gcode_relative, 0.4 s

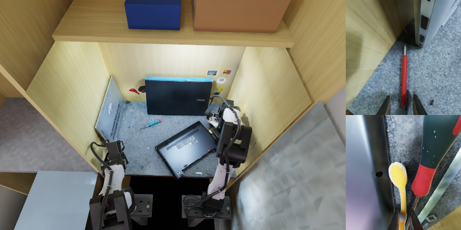R 355 -264 26, 0 0 -100, 55 -84 0, 12. L 205 279 19, 40 34 -85, 57 -82 -7, 26. Camera -146 -5 973, 56 -1 -83, 2 -100 2

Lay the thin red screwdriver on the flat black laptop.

T1 G91 G1 X0.0 Y0.0 Z0.4 A0.0 B0.0 C0.0 S12.0
T2 G91 G1 X0.0 Y-0.3 Z0.0 A0.0 B-0.1 C0.2 S25.7
